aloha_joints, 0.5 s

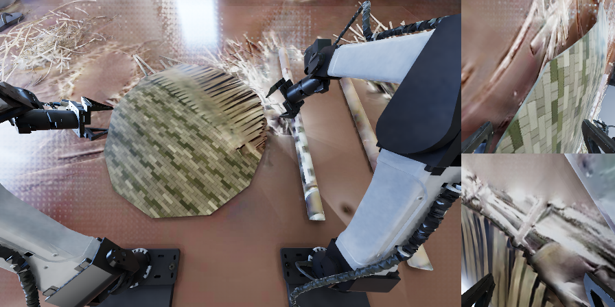R joints -2 131 100 -39 -24 45, 513 -182 43, 32 39 -86, -59 -62 -51, 93. L joints 41 135 102 -46 46 -13, 442 456 45, 57 -46 -68, 52 -45 73, 93. Camera 103 -1 451, 44 0 -90, 0 -100 0
[0.723, 2.365, 1.789, -0.809, 0.806, -0.225, 0.99, -0.041, 2.285, 1.746, -0.688, -0.419, 0.783, 1.00]

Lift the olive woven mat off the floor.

[0.670, 2.345, 1.769, -0.861, 0.844, -0.208, 1.00, -0.041, 2.281, 1.730, -0.629, -0.440, 0.790, 1.00]
